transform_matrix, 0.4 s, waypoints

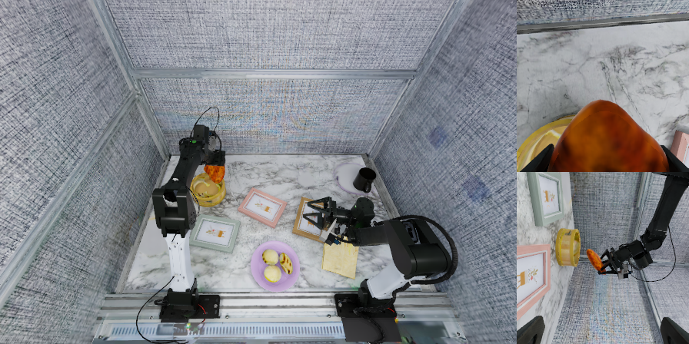R 282 -125 177, 17 98 0, -4 0 100, 94. L 551 259 176, 54 -16 -83, -15 -98 9, 76. Camera -125 71 886, 65 -1 -76, -1 -100 0
right matrix: -0.984 -0.041 0.173 0.282 0.173 0.004 0.985 -0.125 -0.041 0.999 0.003 0.177; gripper: 0.094
left matrix: 0.827 -0.149 0.542 0.551 -0.076 -0.985 -0.156 0.259 0.557 0.088 -0.826 0.176; gripper: 0.076

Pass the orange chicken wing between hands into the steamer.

right matrix: -0.984 -0.045 0.174 0.281 0.174 0.007 0.985 -0.125 -0.045 0.999 0.001 0.176; gripper: 0.095
left matrix: 0.917 -0.186 0.354 0.530 -0.199 -0.980 0.002 0.304 0.346 -0.073 -0.935 0.153; gripper: 0.070
